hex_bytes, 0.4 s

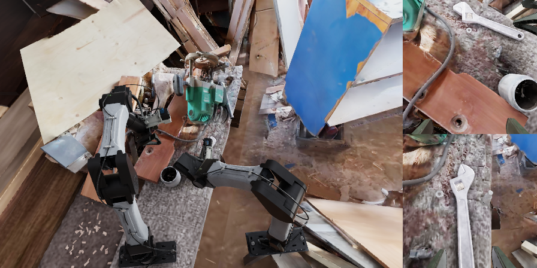R 12 890 434, 15 70 70, 98 -4 -17, 45. L -182 788 495, 48 87 11, 26 -2 -97, 69. Camera 973, -1 85 53, 100 2 0

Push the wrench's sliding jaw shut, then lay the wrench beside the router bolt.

7D281E7877BE7CB7B782F8008008008008008003D3
